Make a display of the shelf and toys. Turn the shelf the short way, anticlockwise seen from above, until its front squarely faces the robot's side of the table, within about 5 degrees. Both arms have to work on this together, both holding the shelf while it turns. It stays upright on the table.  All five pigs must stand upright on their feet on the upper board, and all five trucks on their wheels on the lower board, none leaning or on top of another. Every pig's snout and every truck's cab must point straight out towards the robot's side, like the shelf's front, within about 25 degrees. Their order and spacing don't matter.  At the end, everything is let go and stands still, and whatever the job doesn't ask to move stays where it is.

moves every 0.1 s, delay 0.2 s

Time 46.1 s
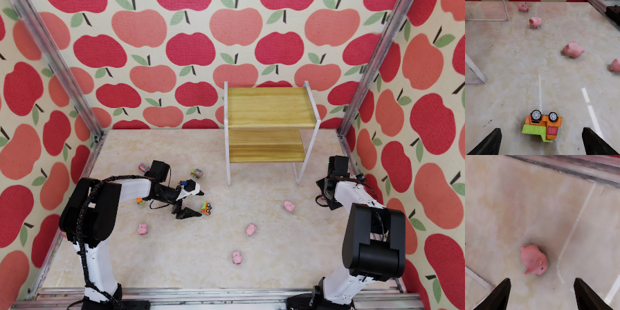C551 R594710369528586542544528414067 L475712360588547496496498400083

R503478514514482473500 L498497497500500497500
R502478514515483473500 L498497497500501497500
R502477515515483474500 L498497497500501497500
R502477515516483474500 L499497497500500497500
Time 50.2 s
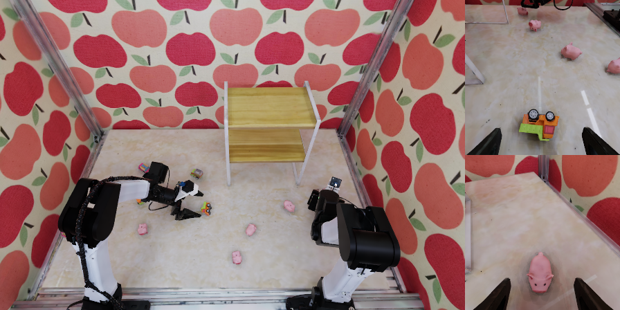C551 R593712372538546580590500457067 L474711359589545496497498400084

hold
R501508505500500500495 L505508501500503500495
R502516510500500500495 L509517502500505500495
R503522513499499500491 L512523502500506500491
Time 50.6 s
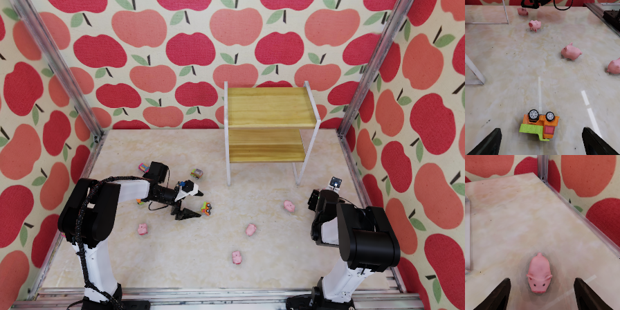C551 R593712372539545580590500456065 L474711359589545496496498400082

R504518517501499500491 L514530502498505501491
R505507521505499500491 L515529499498504501492
R506503521506499500495 L514525500
R504500515505499500500 L510518503
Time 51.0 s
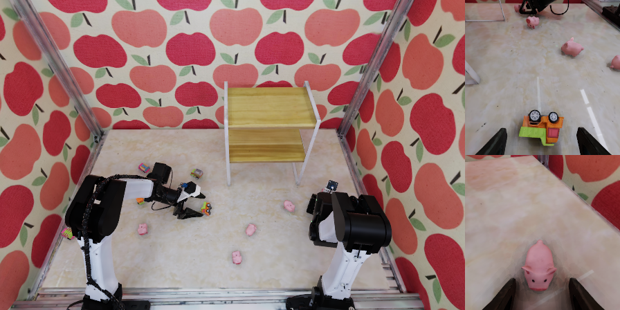C551 R593722373539549578590498457053 L477717359589545492492497400070

R502500510 L507514503
R500500507501499501495 L504513502499500501495
R500500506500499501495 L504512500498500501495
R500500506500499501491 L504513499497500501491
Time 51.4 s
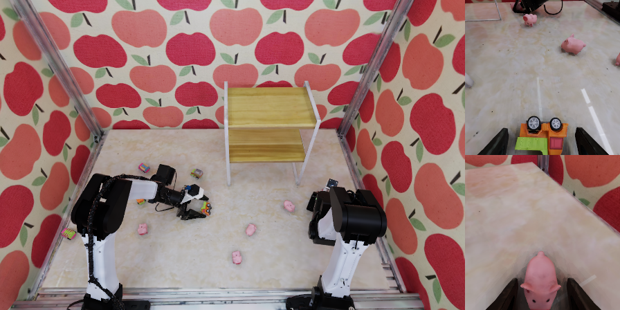C551 R594722376539546580590499456050 L478718360589544493491500400068

R500500506500499501491 L503513498497500501491
R500500506500499501491 L503514498497500501491
R500500506500499501491 L503514497496501501491
R500502505500499501491 L503514496496501502491
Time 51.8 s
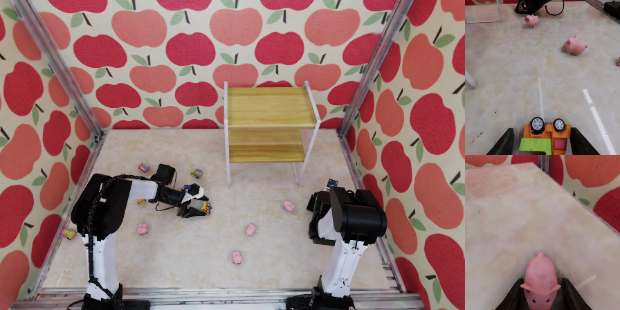C551 R594721376539545580590499456038 L479718361590544493492502400056

R500504502499499501491 L503514496496501502491
R500505499499500501491 L503514496496501502491
R500504499499500501491 L503514496496501502491
R500504499499500501491 L503514496496501502491
